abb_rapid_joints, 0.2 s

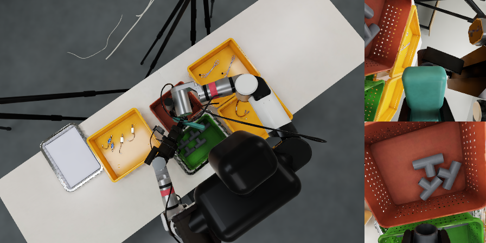R joints -102 -35 80 -78 -86 76 -11, 394 -20 178, 0 -1 -100, -18 -98 1, 23. L joints -14 21 -9 -100 97 48 72, 337 19 188, 56 -81 -18, 31 0 95, 28. Camera 244 81 1271, 9 -6 -99, -58 -81 0
T_ROB_R: MoveAbsJ [-102.1,-34.6,80.4,-77.6,-85.9,75.6,-11.1], vmax, fine, tool0;
T_ROB_R: g_MoveTo 22.5;
T_ROB_L: MoveAbsJ [-13.9,20.8,-8.8,-100.4,97.0,48.2,71.8], vmax, fine, tool0;
T_ROB_L: g_MoveTo 27.9;

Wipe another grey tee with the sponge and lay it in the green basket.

T_ROB_R: g_MoveTo 0.0;
T_ROB_L: MoveAbsJ [-13.8,22.1,-10.7,-101.4,97.8,46.4,71.4], vmax, fine, tool0;
T_ROB_L: g_MoveTo 0.0;
